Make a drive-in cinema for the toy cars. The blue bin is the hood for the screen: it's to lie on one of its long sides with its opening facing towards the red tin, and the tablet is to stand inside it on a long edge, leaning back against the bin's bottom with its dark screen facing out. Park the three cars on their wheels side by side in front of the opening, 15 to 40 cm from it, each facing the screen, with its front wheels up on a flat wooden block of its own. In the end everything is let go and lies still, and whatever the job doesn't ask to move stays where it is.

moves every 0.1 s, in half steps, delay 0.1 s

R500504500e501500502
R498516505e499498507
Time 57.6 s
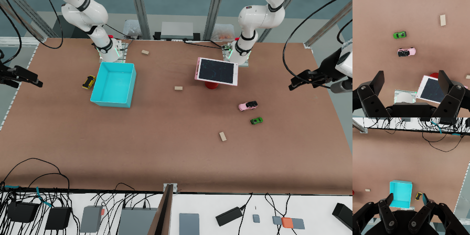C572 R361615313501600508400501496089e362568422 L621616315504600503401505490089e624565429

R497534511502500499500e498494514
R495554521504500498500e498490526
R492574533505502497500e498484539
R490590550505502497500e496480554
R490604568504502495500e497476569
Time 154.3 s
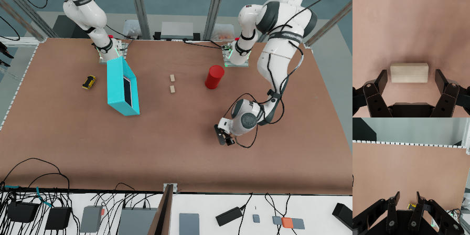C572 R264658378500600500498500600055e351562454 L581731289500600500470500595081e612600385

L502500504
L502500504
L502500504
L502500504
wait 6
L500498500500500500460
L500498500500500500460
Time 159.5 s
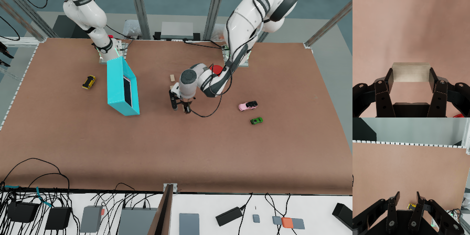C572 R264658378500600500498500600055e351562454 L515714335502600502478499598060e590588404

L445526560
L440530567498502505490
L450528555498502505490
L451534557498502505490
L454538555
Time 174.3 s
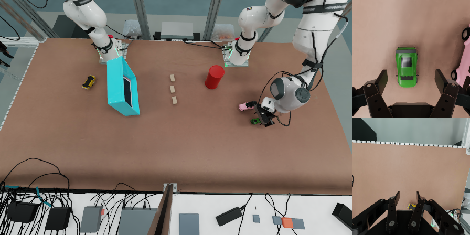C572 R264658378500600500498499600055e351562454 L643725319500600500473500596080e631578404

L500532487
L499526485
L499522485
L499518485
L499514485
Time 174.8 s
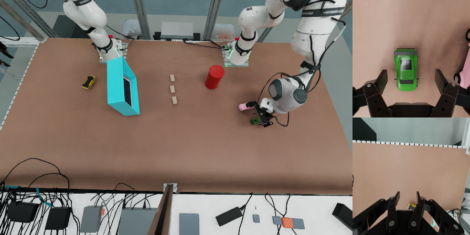C572 R264658378500600500498499600055e351562454 L644728319500600500472500596080e631580402

L498508487
L497502490
L498498496
hold
L499496503
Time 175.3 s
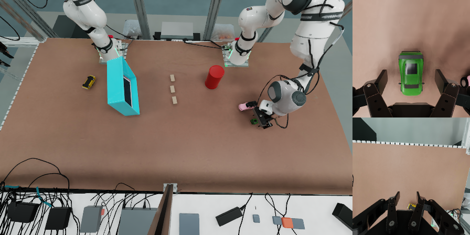C572 R264658378500600500498499600055e351562454 L643730317500600500473500596080e631581400

L500496504
L500496504
L500496504
L500496504
L500496504
L500496504
L500496504
L500496504
L500496504
L500496504
L500496504
L500496504
L500496504
L499496503
L499498503
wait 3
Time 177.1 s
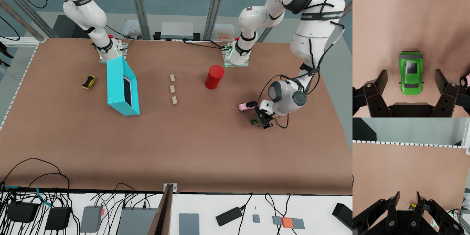C572 R264658378500600501498499600055e351562454 L643729317500600500472500596080e631581400

hold
hold
hold
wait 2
L502500499499500498460
L502500499500500500460
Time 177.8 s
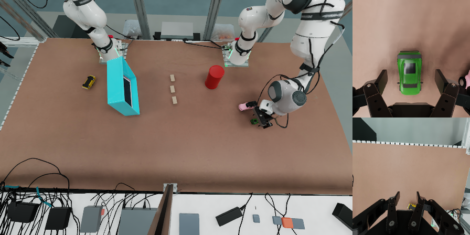C572 R264658378500600501498499600055e351562454 L643730317500600500472500596080e631581400

L502500499500500500460
L502500499500500500460
L502500499500500500460
L500500500500500500461
L500500500500500500462
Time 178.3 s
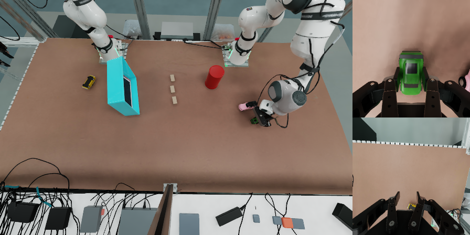C572 R264658378500600501498499600055e351562454 L643729317500600500472500596039e631581400

L500500500500500500462
L500500500500500500462
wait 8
L499476498
L499454498
L479420498500490500490
L459394499500480500490
L428388496498466501490
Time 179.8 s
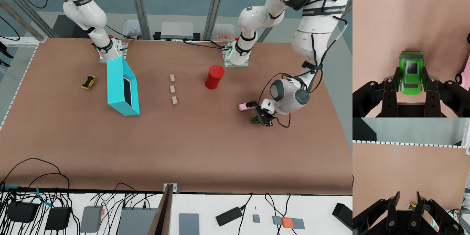C572 R264658378500600501498499600055e351562454 L643724317500600500469500595039e630578403

L404394498497458504490
L391410502497452504490
L388422506498448505490
L389432508498446505490
L393434506499446507490
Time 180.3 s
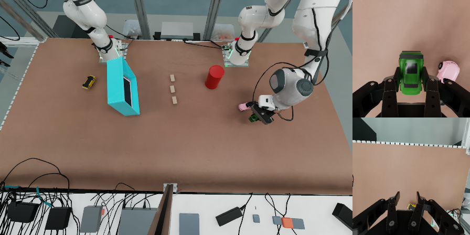C572 R264658378500600501498499600055e351562454 L625705315498600498443501582039e625571415

L400442507499450507490
L405448508501452506490
L427460506501462506490
L425468507501462506490
L420474507501458506490
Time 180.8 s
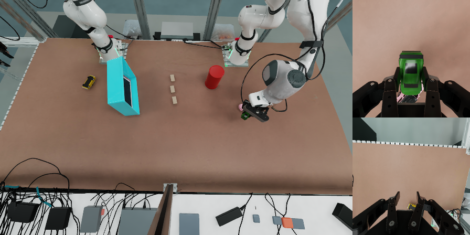C572 R264658378500600501498499600055e351562454 L607695317496600496421499561039e621568421

L436480506501466506490
L426486509501464506490
L419490513502460508490
L436494511501468506490
L427500515501464506490
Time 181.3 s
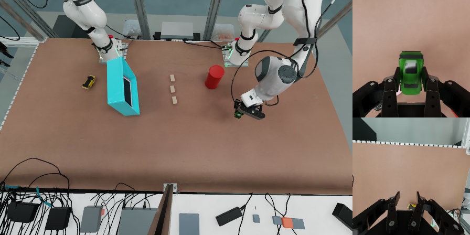C572 R264658378500600501498499600055e351562454 L594692318494600495408496540039e619567423

L421504516501460506490
L436504511501466506490
L428508512499464507490
L423512513500460509490
L437512508499468507490
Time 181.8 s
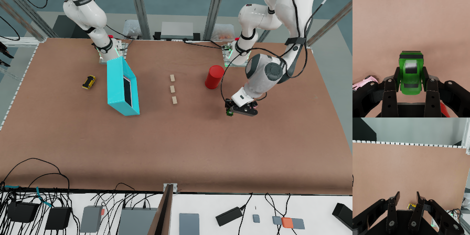C572 R264658378500600501498499600055e351562454 L582693322492600496402493517039e617567424

L428516512499466507490
L421520513499460507490
L435518509499466507490
L429520514500464509490
L422522515502460508490
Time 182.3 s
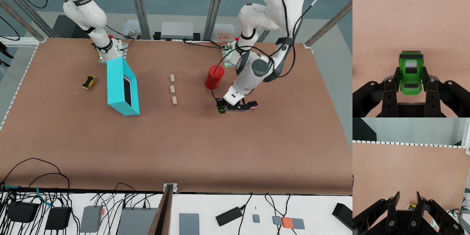C572 R264658378500600501498499600055e351562454 L570695327490599495401490494039e614567425

L437520510501468506490
L429522514502464508490
L421524518503460510490
L436524511502468508490
L428526517504464507490
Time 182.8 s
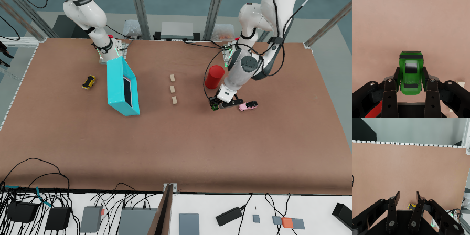C572 R264658378500600501498499600055e351562454 L559697333488599494405486471039e612567426

L422528520505460509490
L436526511502468508490
L429528519504464507490
L424530523505460509490
L437526517504468507490
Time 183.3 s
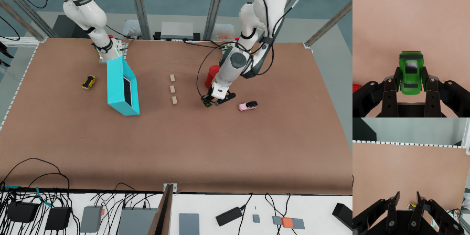C572 R264658378500600501498499600055e351562454 L548699339486599494415484449039e609568426

L430528522505464509490
L424530528506460508490
L439526518504468507490
L432528526505464509490
L427530533507460510490
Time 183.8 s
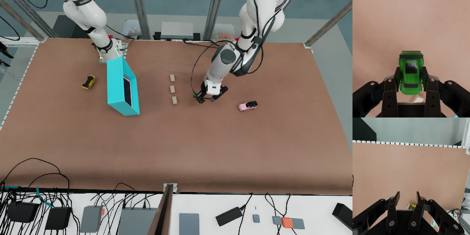C572 R264658378500600501498499600055e351562454 L538701346483598494430484431039e606568427

L442528523506468508490
L437530530506466508490
L431532536506460508490
L443528525505468506490
L437530535506464508490
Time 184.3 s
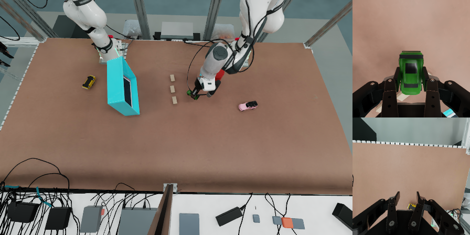C572 R264658378500600501498499600055e351562454 L528704354481598494449485416039e603569427

L432530539509460509490
L426534549509452509490
L422536558512450510490
L422538563512448510490
L424538562512448510490
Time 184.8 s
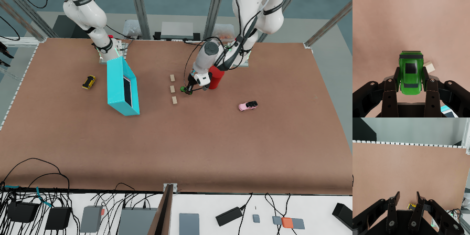C572 R264658378500600501498499600055e351562454 L518707364478597495475489404039e599570428

L428538562514448509490
L431538563514448509490
L440550553511454508490
L449560540510462506490
L460564527507470505490
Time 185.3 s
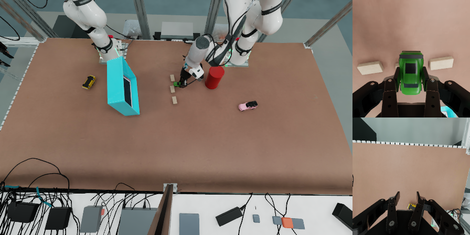C572 R264658378500600501498499600055e351562454 L507712378475597496507498400038e594571430

L470556511504480503490
L476552501501488502490
L478546496499492503490
L478542491
L478540491
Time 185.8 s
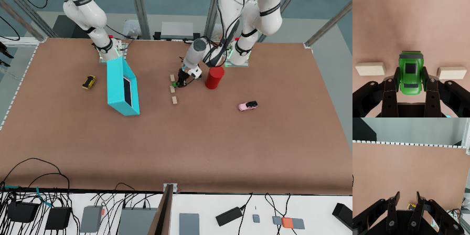C572 R264658378500600501498499600055e351562454 L505719382474597496517501402038e589574429

L478540491
L478538491
L477538490
L477536490
L477532487
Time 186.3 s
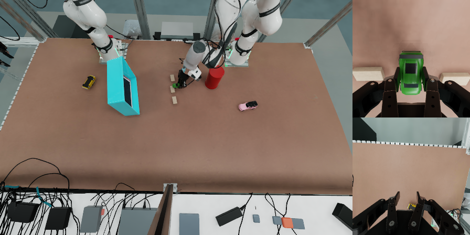C572 R264658378500600501498499600055e351562454 L505723383474597496519501402038e586576427

L477526485
L477520485
L477518485
L477516487
L477518487
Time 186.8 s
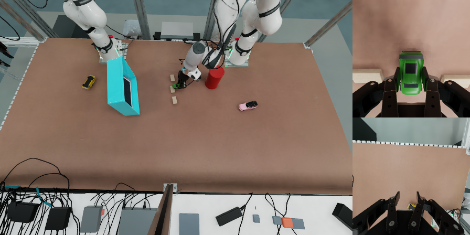C572 R264658378500600501498499600055e351562454 L505724382474596496520501402038e585577426

L481518489
L486514491
L493510495
L496502497
L500496500
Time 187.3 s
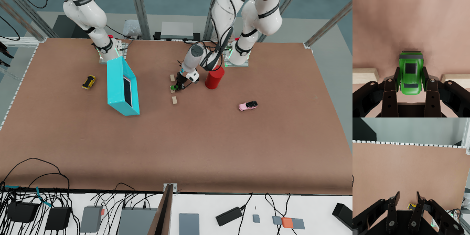C572 R264658378500600501498499600055e351562454 L502727381473596495519500402038e583580424

L504492503
L504492503
L506494504
L506494504
L506494504
L506494504
L506494504
L506494504
L506494504
L506494504
L506496504
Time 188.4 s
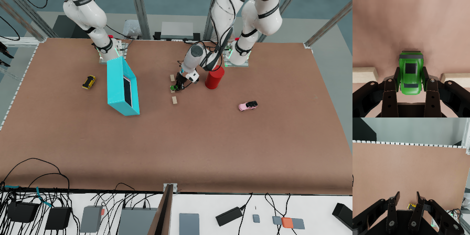C572 R264658378500600501498499600055e351562454 L502727381473596495519500402038e582580424

L504498503
hold
hold
hold
hold
L500500500502500499540
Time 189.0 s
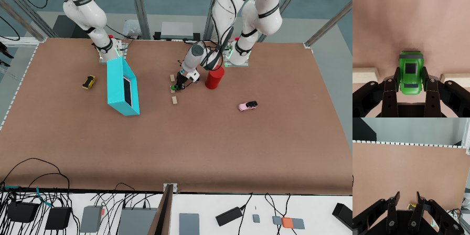C572 R264658378500600501498499600055e351562454 L502727381473596495519500402038e583579425

L500500500502500499540
L500500500502500499540
L500500500502500499537
L500500500502500499523
L497500499502500499510
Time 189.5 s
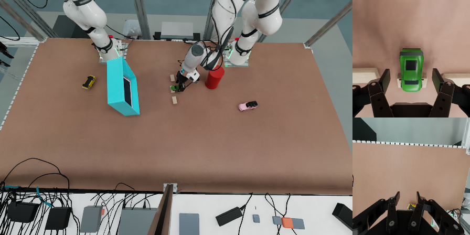C572 R264658378500600501498499600055e351562454 L502727381473596495519500402077e583579425

L497500499
hold
L496500497
L496502497
L498502496
L498502496
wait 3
